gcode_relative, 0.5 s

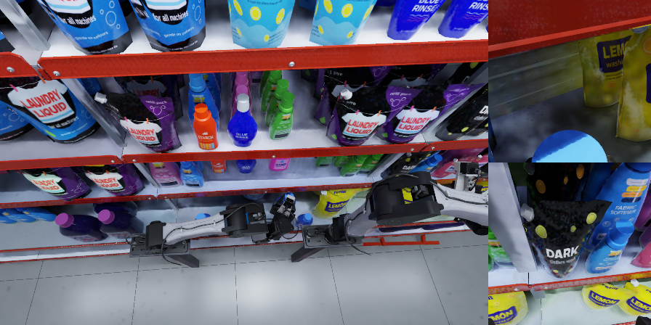R 101 -598 228, 81 -14 -57, -11 -99 8, 92. L 192 -198 -120, 87 -46 -15, -47 -88 -4, 40. Camera -164 21 941, 46 -3 -89, -5 -100 0

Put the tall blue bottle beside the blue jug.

T1 G91 G1 X0.0 Y0.0 Z0.0 A0.0 B0.0 C0.0 S92.0
T2 G91 G1 X0.1 Y0.0 Z-0.7 A-0.1 B0.0 C0.1 S0.0
